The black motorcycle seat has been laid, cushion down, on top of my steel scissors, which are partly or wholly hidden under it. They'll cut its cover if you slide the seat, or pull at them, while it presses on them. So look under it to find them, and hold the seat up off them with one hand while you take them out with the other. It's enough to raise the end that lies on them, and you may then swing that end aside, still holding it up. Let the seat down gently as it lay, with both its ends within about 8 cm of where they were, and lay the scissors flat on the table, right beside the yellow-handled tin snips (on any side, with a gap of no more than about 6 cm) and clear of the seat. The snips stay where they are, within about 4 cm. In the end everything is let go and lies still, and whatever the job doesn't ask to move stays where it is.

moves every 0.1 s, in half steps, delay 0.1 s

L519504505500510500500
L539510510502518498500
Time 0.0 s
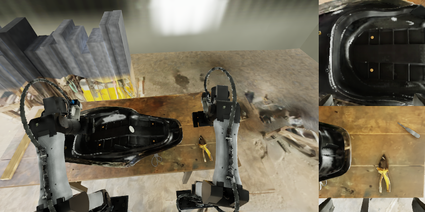C551 R546653345495589545600501509093 L409650336496586551599499511094

L576520522505536497500
L601524528507550495500
L628522536511564494500
L642520540515570492500
L649522543516574490495
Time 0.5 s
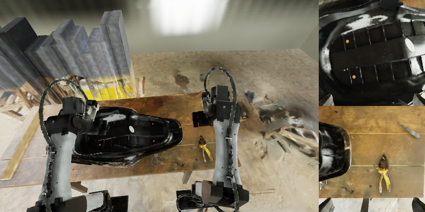C551 R546653345495589545600501509093 L426656341511586549599496485094

L649522545518576489495
L648524549516576488500
L652530549514578488500
L655530548514580488500
L655528544514580488500
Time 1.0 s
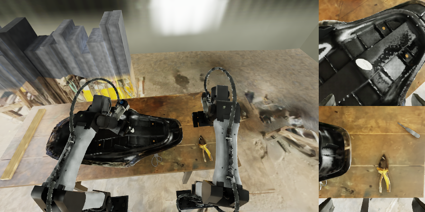C551 R546653345495589545600501509093 L454664349537583542580494441089

L653528542516578488500
L655522542518576487500
L644518538519568485495
L633520532519560485495
L619530526514550486500
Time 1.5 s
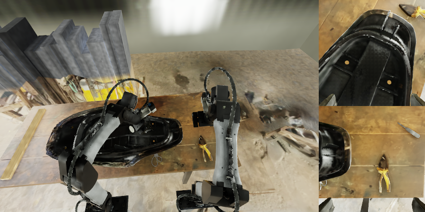C551 R546653345495589545600501509093 L482675356555580523547493412086

L616536524512546486500
L612542523512540486500
L608544520510536487500
L591532516510530487500
L575518515510526487500
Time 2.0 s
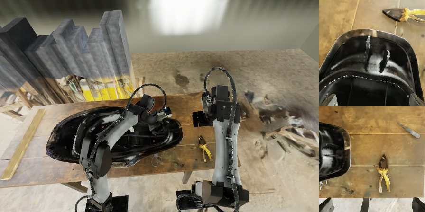C551 R546653345495589545600501509093 L502688360562578511524495403085

L547498511508518489500
L531486509506512489500
L520482503503508490500
L518484499503508492500
L516488498501508492500
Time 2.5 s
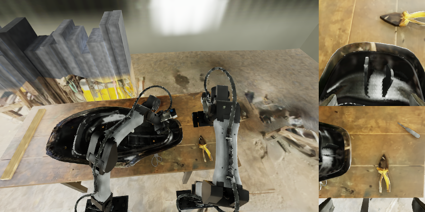C551 R546653345495589545600501509093 L507691362564576510518497402085

L517488496501508492500
L515490496501506494500
L509496497
L504500499
hold
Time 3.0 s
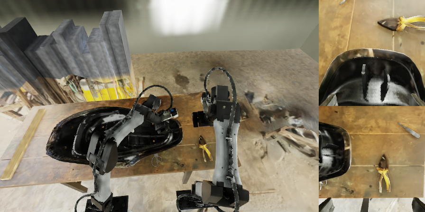C551 R546653345495589545600501509093 L509689362567574509515498401085

hold
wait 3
L508510499
L519522497
L527532496
L529542494
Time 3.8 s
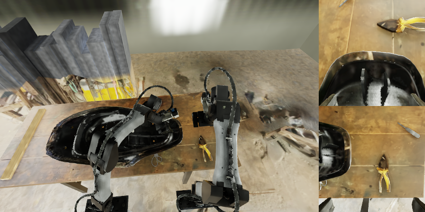C551 R546653345495589545600501509093 L511690362568573508514499401085

L521548495495496503492
L514548498495496505492
L504538501495494505495
L498528500497494506500
L494520501497494506460
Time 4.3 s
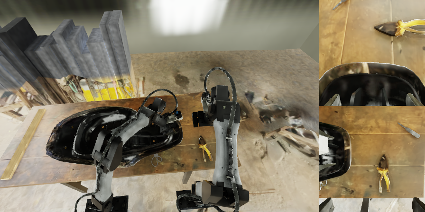C551 R546653345495589545600501509093 L516694361568573507512498401077

L492520499497494506460
L492520499497494506460
L492520499497494506463
L492520497497494506465
L492520497497494506465
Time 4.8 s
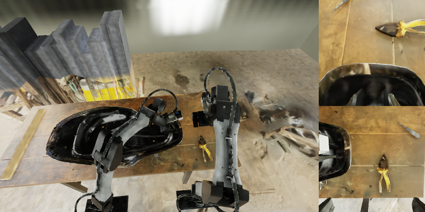C551 R546653345495589545600501509093 L517694362569572508512499401036

L492520497497494506465
L492520497495494505490
L492520497495494507490
L492518497495494507490
L492518497495494507490
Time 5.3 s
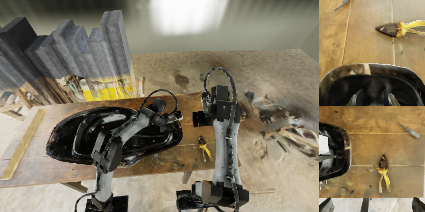C551 R546653345495589545600501509093 L517694362569572508512499401036

L493518495495496505490
L493518495495496505490
L493518495495496505490
L493518495495496507490
L493518495495496507490
L493518495495496507490
L493518495495496507490
L493518495495496507490
L493518495495496507490
L492504497495498503490
L492492497498498498490
L488474496501500494490
L484460498502500488490
L480448497502500486490
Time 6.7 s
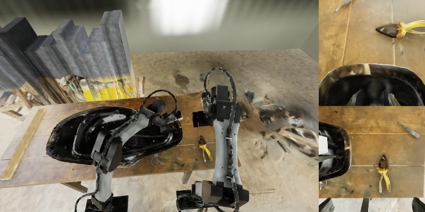C551 R546653345495589545600501509093 L517694362570571509512500401036

L479436493502500484490
L479436493500500486490
L479438493500500488490
L481438495500500488490
L480438497500500488490
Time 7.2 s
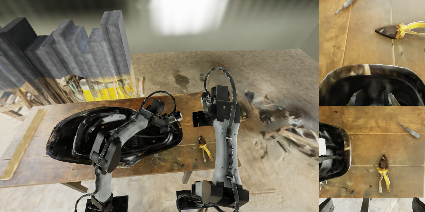C551 R546653345495589545600501509093 L517694361571569509512501401036

L481438495500500488490
L480438497500500488490
L481442495500500490490
L486454498499500492490
L492474499
L500492500
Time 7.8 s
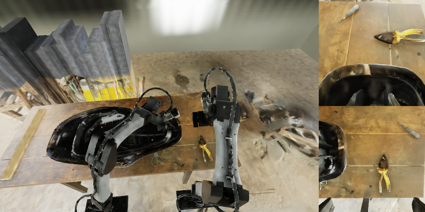C551 R546653345495589545600501509093 L514687361576565509511500401036

hold
hold
L504500503
L503502505
L503502505
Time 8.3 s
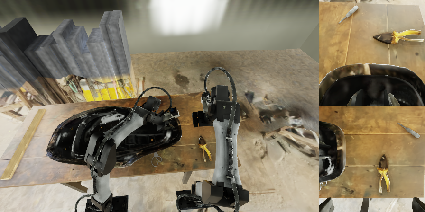C551 R546653345495589545600501509093 L514686360576565508511499401036

L503502505
L503504505
L503504505
L503504505
R489514494 L496492514502494498490
R477526488502498500500 L490480523501492494490
R459552478504496501500 L482462542502488490490
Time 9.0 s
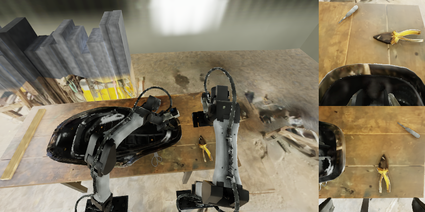C551 R545654345495589544600501509093 L514686360576565508511499401036

R444562469508494501500 L471444560504482486490
R428576465510494502492 L460436587505476483490
R422584468514496502492 L460438603507472481490
R416594469516498502491 L461446611507472483490
R417596471516500504495 L465450612509472483490
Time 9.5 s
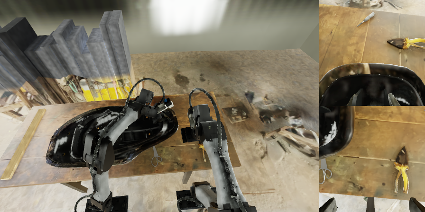C551 R531672335490590543598502519085 L507677372577561517523498403036

R416594477517504505493 L467452610510476485490
R416592483519506505495 L467450608513476484490
R416588495519508507494 L469456598512480486490
R418582506519510507500 L470462589514484488490
R422572522519512509500 L477472573514490490490
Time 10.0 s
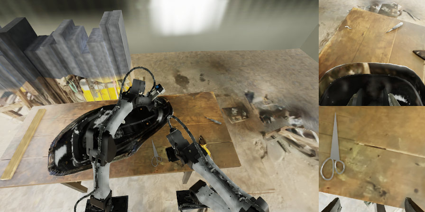C551 R512695325486588545595500530076 L498671391575558532542497409036

R419566530519512509500 L483472560514494490490
R417566538519510511500 L490474541514498490490
R412564543519508511500 L495474530514502490490
R416556546519506511500 L499474522514504490490
R416548546518504513500 L499474522514504490490
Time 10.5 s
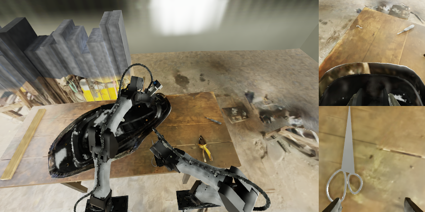C551 R497712327486587548595498530075 L495671397573558537547497412036

R431536538517504511500 L499474522514504490490
R447526530515504510500 L499474522514504490490
R468510523511504508500 L501474520514504490490
R483500518509504505500 L502474516514506490490
R492496511508504503500 L504476513514506490490
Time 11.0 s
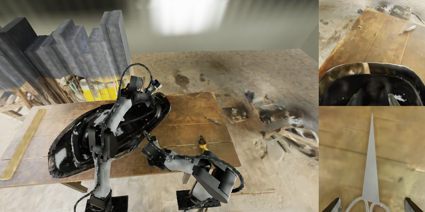C551 R486720332483584552595501531075 L495671398573557538548497412036

R497496508506504501500 L507476509513508492490
R499498504 L512478504511508494490
R501500504 L514480500511508496490
L514482498511508496490
L514484498510508498490
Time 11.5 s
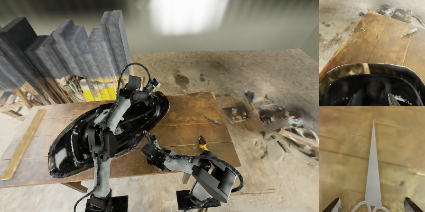C551 R485720333482582554596501529075 L493670400574555539549496413035

L514484498509508497490
L514484498509506497490
L514484498509506497490
L514484498509506497490
L514486498509506497490
L512486500509506497490
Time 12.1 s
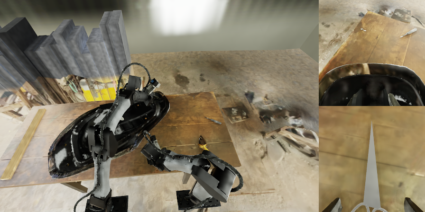C551 R486720333483582555596501529075 L493670400574555539548497413035

L508486501509504497490
L508486501509504497490
L508486501507504497490
L508486501507504497490
L508486501507502497490
L506488501507502497490
L506488501506502499490
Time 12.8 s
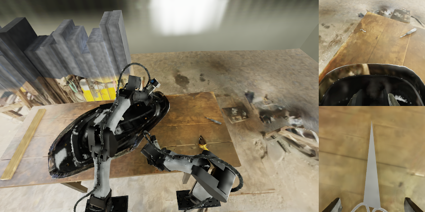C551 R486720333483582555596501529075 L494670400575554539548497412035

L506488501
L506488501
L506488501
L506488501
L506488501
L506488501
R495514505 L506488501
R490530511 L504488501
R490538511 L504488501
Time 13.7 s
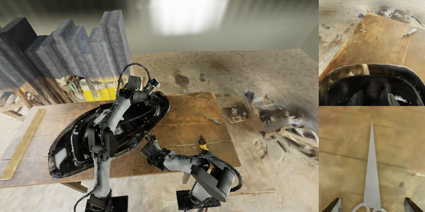C551 R485721333483582554596500529075 L494670400575554539547498412035

R492538511 L504488501
R497520508 L504488501
R504518501 L504488501
R511518494496500497460 L504488503
R513518492495500495460 L502488502
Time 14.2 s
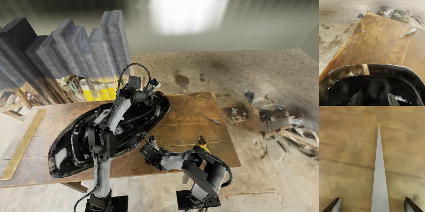C551 R482724336481580556596502529065 L494670400575554538547498412035

R514518490495500495460 L499488504
R516518490495500495461 L499488504
R516518490495500495461 L499488504
R516518490495500495461 L499488504
R518494491495500495490 L499488504
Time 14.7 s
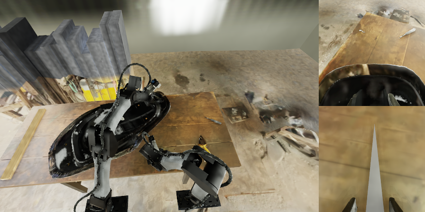C551 R482724336481580557596503528040 L494670400575554538547498412035

R522472489495500495490 L499490506
R534458491495500495490 L497490506
R539444496 L497490506
R524452504 L497490506
R510464503 L497492506
R497478504 L497492506
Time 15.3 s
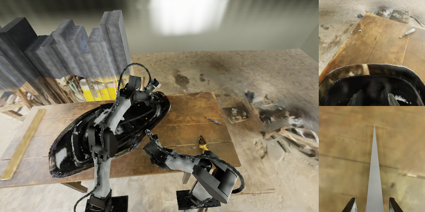C551 R488720334485583554596500527040 L495669399575554538546498411035

R491478507 L497494506
R488474510503498505490 L497494506
R488474510505498507490 L497494506
R488474512505500507490 L499494506
R488478510505500507490 L497494506
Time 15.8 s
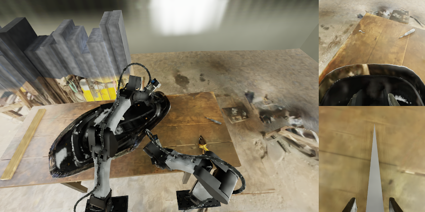C551 R489719334485584553596499529040 L495669399575554538546498411035

R491486507 L499494506
R495494503 L499494506
L499494506
L499494506
L499496506
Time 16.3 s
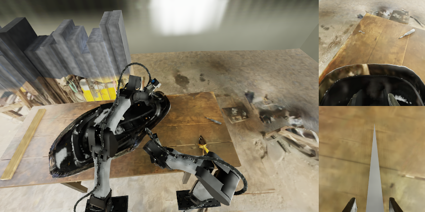C551 R488717335483582554596501529040 L495669399575554538546498411035

L499498506
L499498506
L499498504
L499498504
L499498504
L499498504
L499498504
L499498504
R518496503 L499498504
R534492505 L499498504
R566488506 L499498506
R593498498497498495490 L499498506
R625506493493496491490 L499498504
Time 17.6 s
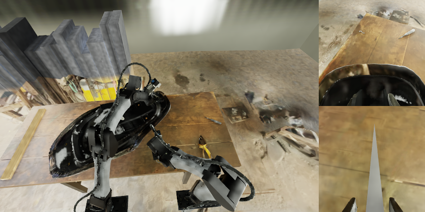C551 R493712338481579558596504526040 L495669400575554538546498411035

R637508492492492489490 L499498504
R641508493489488490490 L499498504
R637512492487484490490 L499498504
R631516492485480492490 L499498504
R623520490485476494490 L499498504
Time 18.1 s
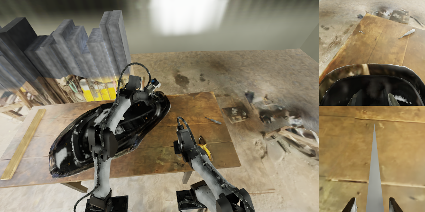C551 R524707344488578561599502517040 L495669400575554538546498411035

R614514495488474498490 L499498506
R606502508492472501490 L499496506
R602498522497472504490 L505500493502502498490
R599500529499472506490 L513502480502506500490
R593514530499472506490 L522506459502510500490
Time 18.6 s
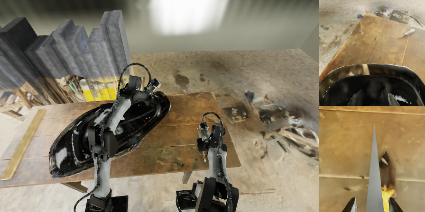C551 R556707346492583556599500515040 L495670399575554538546498411035

R590524532501474506490 L529506442500516502490
R570534529501476506490 L538516423499520504490
R557538525503480507490 L543524414497524506490
R527548520505482507490 L545532406497526508490
R510556516505486507490 L547546402494528511490
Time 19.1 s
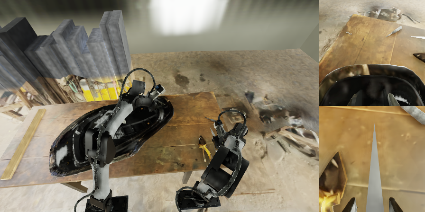C551 R577712351489584554598500521040 L501670388579553531537500407035

R495558509505488509490 L543558403494526515490
R485560504503492509490 L536572406491524519490
R480558497500494510490 L533594418490520525490
R477554494500494512490 L529612430490514529490
R477540494500494512490 L522626449489508535490
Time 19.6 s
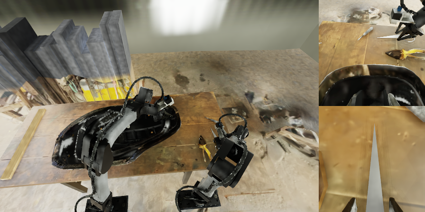C551 R580720353488583555597498524040 L512671368583553515517501401035

R475530492500496512490 L516634464490504539490
R473526490498496512520 L504630488490496539490
R472526488498496514520 L497630506490492541490
R472526488496496514518 L492632515490488539490
R470526485496496516500 L491636517490488541490
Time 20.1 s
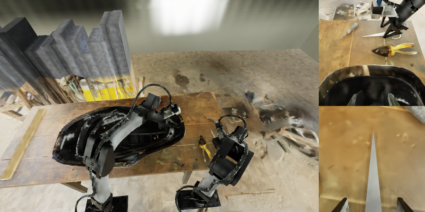C551 R581721354488582557597497525058 L518678360581558507508501400035

R474526486494496513500 L489636519490488539490
R479520489495498509500 L487634520490488539490
R489494490497498506500 L483626522488486537490
R493472491 L478620523489486535490
R494442485 L474612522489486533490
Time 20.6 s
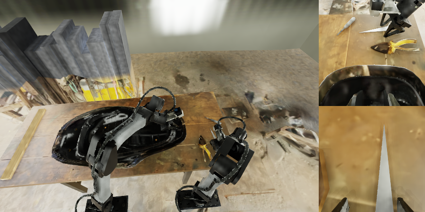C551 R578723353483581556597502526058 L520682359579561507507502400035

R500412484 L474610522489486533490
R506378485 L474610522489486533490
R509362483 L474610522489486533490
R502372476 L472604522489486531490
R495386469 L471590518490488529490
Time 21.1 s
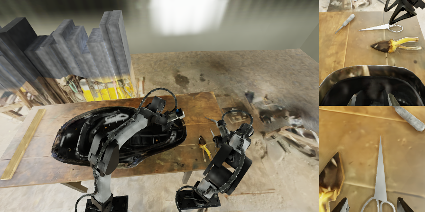C551 R579707351484581556597502526058 L521686359577563506507501400035

R489416468493500503500 L465572515492488525490
R488434472493500503500 L461556514494488523490
R491456480 L460542510495488521490
R496468487 L463532506495490517490
R499474494 L465528505495492517490
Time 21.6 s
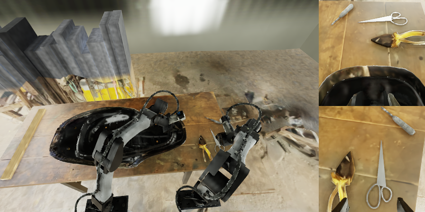C551 R578695347481582554596505526058 L522692360575566506508500400035

R502474498 L469528501496492516490
R506472501505500495500 L474526498496494516490
R506472503505500493500 L481520495496496512490
R506474503505500493500 L487518492497496510490
R504484503 L491514491497498508490
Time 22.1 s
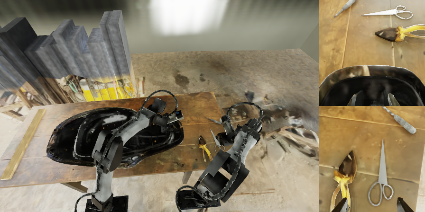C551 R578693346482582554596505526058 L518694362572569508511500401035

R502494500 L493510493497498506490
L497502493
L499502494
L499502494
L499502494
L499502494
L497502493
L497502493
L497502493
L497502493
L497502493
L497502495497498504530
L499502496498498502530
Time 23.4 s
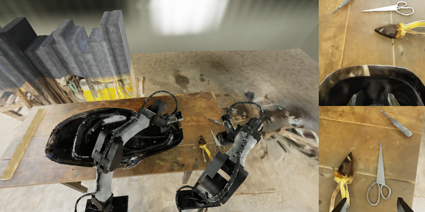C551 R578691346483582555597503526058 L518695362570571508511501401036

L501502496496500499526
L520494487490506486500
L527492484489508482500
L529492484489510482500
L517474482489510482505
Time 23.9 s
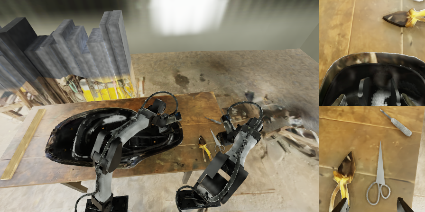C551 R578691346483582555597503526058 L513697363563577514516505401064

L503456482491510482505
L483432481490508484510
L469408477494508485508
L454374467498508486512
L444356455500510484509
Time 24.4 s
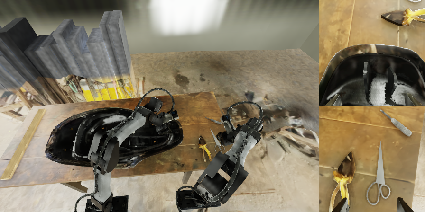C551 R578691346483582555597503526058 L508692362563576512517501401077

L439360446498512486511
L438374442496514487507
L454406446492514489507
L467432449489514490500
L490458456489514490500
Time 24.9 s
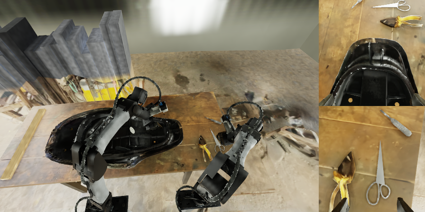C551 R578691346483582555597503526058 L494670359565574515518504402092

L505472464492512489500
L514474472494512487500
L515472478496510485500
L517470480498510486500
L517470482498510486500
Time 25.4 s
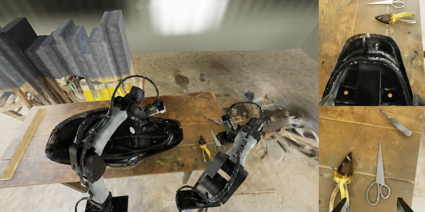C551 R578691346483582555597503526058 L492669356564576511516501401093

L515472484500508488500
L512476488500506490500
L509484491499504494500
L507494497
hold
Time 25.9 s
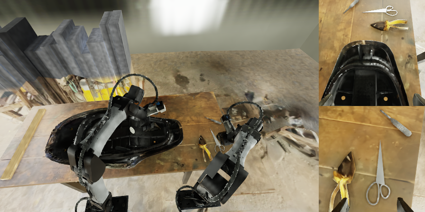C551 R578691346483582555597503526058 L494665354569572509513500401093

L500506500
L500508502
L500508502
L500508502
L500506502
L499506504
L500506502
L500506502
L500506502
L499506504
L499506504
L500506502
L500506502
L500504502
L500504502
L500504502
hold
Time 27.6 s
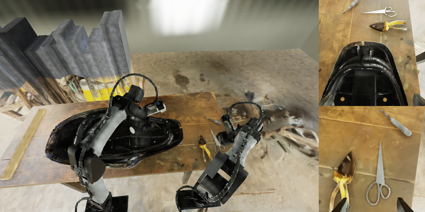C551 R578691346483582555597503526058 L494665354569572508512499401093

hold
hold
hold
hold
hold
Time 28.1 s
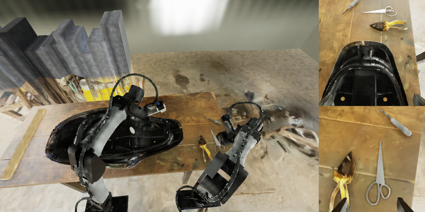C551 R578691346483582555597503526058 L494665354569572508513499401093

done
